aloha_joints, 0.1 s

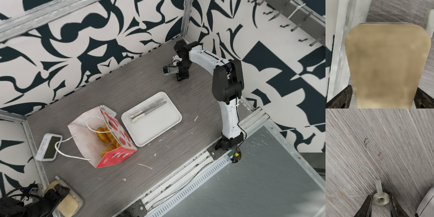R joints -6 134 109 -62 -9 -66, 465 -334 15, 7 14 -99, 86 -50 -1, 27. L joints 39 101 66 -53 1 18, 246 502 37, 3 1 -100, 35 -94 0, 88. Camera 149 -1 750, 26 -18 -95, -56 -83 0
[0.684, 1.768, 1.158, -0.928, 0.013, 0.320, 0.95, -0.113, 2.334, 1.909, -1.084, -0.160, -1.154, 0.29]

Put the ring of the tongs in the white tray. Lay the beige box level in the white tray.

[0.687, 1.785, 1.141, -0.932, 0.006, 0.323, 0.90, -0.112, 2.331, 1.883, -1.062, -0.168, -1.153, 0.19]
